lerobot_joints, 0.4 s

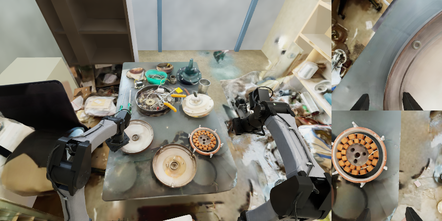R joints -6 93 93 -71 -4 -10, 358 -334 213, 34 5 -94, 8 -100 -2, 42. L joints -16 116 85 -54 -12 -55, 388 240 34, 11 19 -98, 64 -76 -7, 41. Camera -43 16 825, 65 -4 -76, -4 -100 2
{"right_j1.pos": -6.1, "right_j2.pos": 92.6, "right_j3.pos": 93.2, "right_j4.pos": -70.7, "right_j5.pos": -4.1, "right_j6.pos": -9.9, "right_grip.pos": 46, "left_j1.pos": -15.8, "left_j2.pos": 116.2, "left_j3.pos": 84.7, "left_j4.pos": -54.4, "left_j5.pos": -11.6, "left_j6.pos": -55.3, "left_grip.pos": 44}

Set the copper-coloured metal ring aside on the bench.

{"right_j1.pos": -3.5, "right_j2.pos": 103.0, "right_j3.pos": 92.6, "right_j4.pos": -61.4, "right_j5.pos": -2.5, "right_j6.pos": -9.6, "right_grip.pos": 27, "left_j1.pos": -15.3, "left_j2.pos": 110.0, "left_j3.pos": 91.5, "left_j4.pos": -64.2, "left_j5.pos": -11.4, "left_j6.pos": -56.1, "left_grip.pos": 49}
